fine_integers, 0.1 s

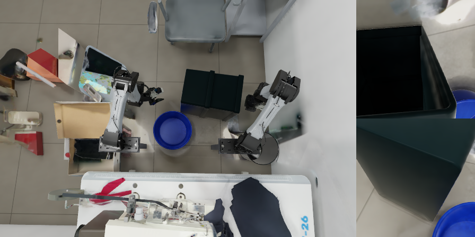R -341 -128 466, -25 78 -57, 95 32 1, 56. L -275 454 467, 2 -3 -100, 97 -22 3, 0. Camera 18 -6 1705, -16 0 -99, -2 100 0
-34059,-12764,46649,-13211,-18421,-7058,5559,-27514,45400,46747,24277,19336,-72,0

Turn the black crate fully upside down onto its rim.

-34056,-12747,46675,-13223,-18397,-7070,5650,-27541,46371,42893,23371,20160,-586,0
